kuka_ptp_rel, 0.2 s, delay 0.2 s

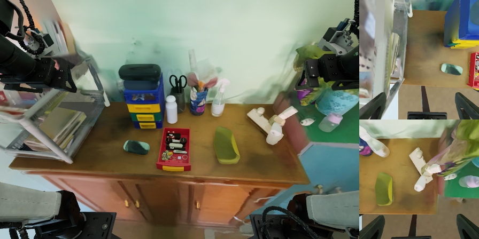R joints -14 77 98 -83 -5 -11, 276 -362 319, 48 -2 -88, -3 -100 0, 94. L joints 13 78 97 -85 6 11, 274 357 310, 43 0 -90, 2 -100 1, 94. Camera -90 1 564, 70 2 -72, 2 -100 -1

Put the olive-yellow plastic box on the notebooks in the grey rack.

L: PTP_REL {A1 -7.80, A2 -1.26, A3 -3.44, A4 3.51, A5 -3.53, A6 -6.32}
